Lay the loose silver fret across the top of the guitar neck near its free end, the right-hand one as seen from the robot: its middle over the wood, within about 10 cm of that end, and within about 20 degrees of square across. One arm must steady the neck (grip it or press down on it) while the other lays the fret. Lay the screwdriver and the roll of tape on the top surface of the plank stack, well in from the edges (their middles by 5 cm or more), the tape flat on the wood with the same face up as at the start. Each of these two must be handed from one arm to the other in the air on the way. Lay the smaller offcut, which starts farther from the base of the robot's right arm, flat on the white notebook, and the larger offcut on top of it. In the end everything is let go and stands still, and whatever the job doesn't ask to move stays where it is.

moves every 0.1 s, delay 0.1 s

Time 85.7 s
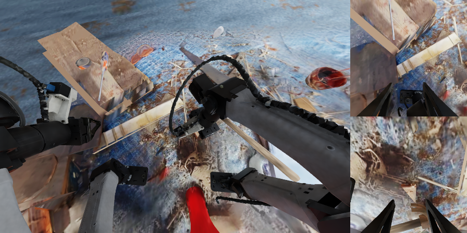C568 R514620279485599493458500591061 L428586276499586550600501500059

R505503500502501496500
R505503500502501496500
R504502500502501497500
R503501500
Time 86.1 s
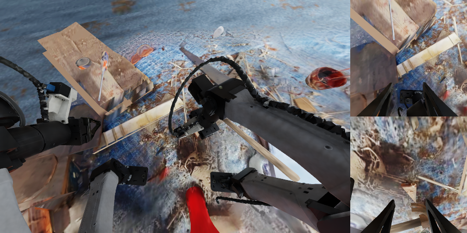C568 R515621279488599494459500591061 L428586276499586550600501500059

hold
hold
R500498500
R499498500
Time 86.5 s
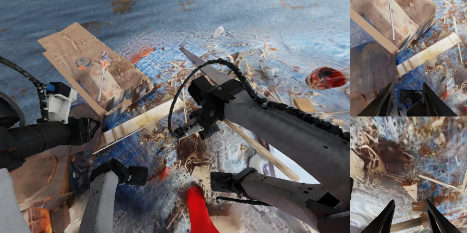C568 R515621279489599495459500591061 L428586276499586550600501500059

R499498500
hold
hold
hold
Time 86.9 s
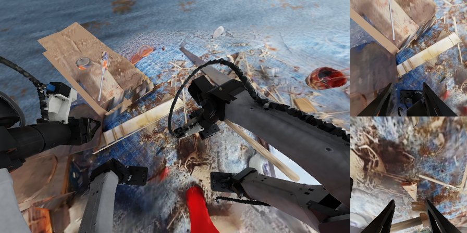C568 R515621279489599495459500591061 L428586276499586550600501500059

hold
R498512499
R497521498
R497527497
R496520500
R496518503
